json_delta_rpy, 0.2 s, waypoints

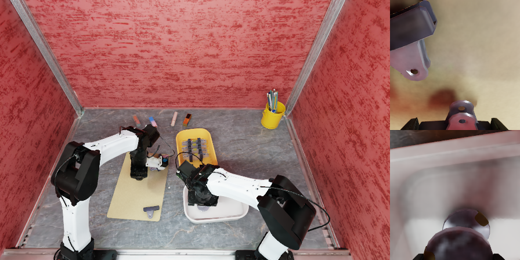R 200 -92 59, 14 1 -99, -2 -100 -1, 50. L 333 171 39, -1 17 -99, -99 -12 -1, 58. Camera -128 -62 888, 63 0 -77, 0 -100 0

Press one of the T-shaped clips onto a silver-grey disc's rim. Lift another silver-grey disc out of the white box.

{"right": {"position": {"x": 3.1, "y": 4.9, "z": 55.2}, "rotation": {"roll": 7.0, "pitch": -2.1, "yaw": 6.2}, "grip": 0.48}, "left": {"position": {"x": -15.7, "y": -15.7, "z": 56.3}, "rotation": {"roll": -15.5, "pitch": -6.8, "yaw": -0.2}, "grip": 0.19}}
